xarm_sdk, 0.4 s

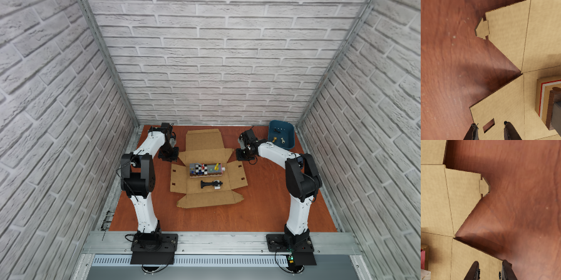R 427 -113 63, 33 25 -91, 16 -97 -21, 22. L 387 262 91, 5 -11 -99, -3 -99 11, 22. Camera -124 64 901, 63 -1 -78, 0 -100 1
right.set_servo_cartesian([427.0, -113.5, 63.1, -167.3, -21.1, 4.9])
right.set_gripper_position(198)
left.set_servo_cartesian([386.8, 262.2, 91.2, 173.8, -3.1, -1.7])
left.set_gripper_position(199)

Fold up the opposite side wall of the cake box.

right.set_servo_cartesian([476.6, -106.0, 66.7, -159.6, -27.2, 2.4])
right.set_gripper_position(203)
left.set_servo_cartesian([434.6, 267.0, 82.4, 164.9, -7.6, 0.2])
left.set_gripper_position(203)
